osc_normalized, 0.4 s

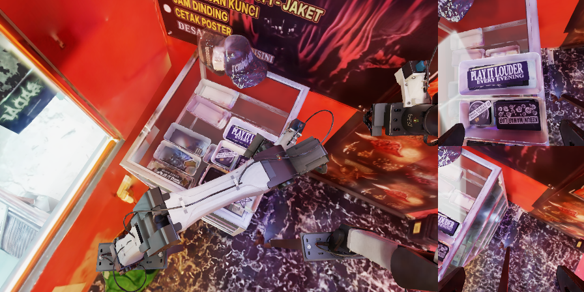R 278 -360 302, 47 -1 -88, -1 -100 1, 92. L 255 -109 162, 55 -8 -83, -50 -83 -24, 91. Camera 26 38 847, 35 -1 -94, -5 -100 -1

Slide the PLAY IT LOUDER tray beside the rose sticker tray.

[0.000, 0.000, 0.000, 0.000, 0.000, 0.000, -1.00, 0.001, 0.000, 0.001, -0.005, 0.000, 0.002, -1.00]
